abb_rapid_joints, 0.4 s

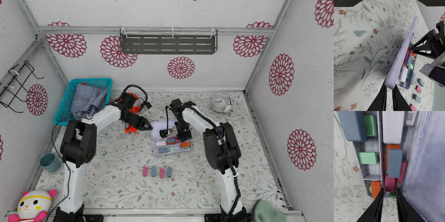R joints 24 125 99 -64 -1 -76, 380 -135 39, 2 0 -100, 98 18 2, 26. L joints -19 131 101 -41 44 12, 431 32 62, 1 -72 -69, -64 -53 55, 11. Camera -111 -50 875, 63 -1 -78, -1 -100 0
T_ROB_R: MoveAbsJ [24.1,125.1,99.1,-64.3,-1.0,-75.9], vmax, fine, tool0;
T_ROB_R: g_MoveTo 26.5;
T_ROB_L: MoveAbsJ [-19.1,131.0,100.8,-40.8,43.8,12.1], vmax, fine, tool0;
T_ROB_L: g_MoveTo 10.8;

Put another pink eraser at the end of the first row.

T_ROB_R: MoveAbsJ [24.2,125.7,97.7,-62.6,-1.4,-76.1], vmax, fine, tool0;
T_ROB_L: g_MoveTo 5.9;
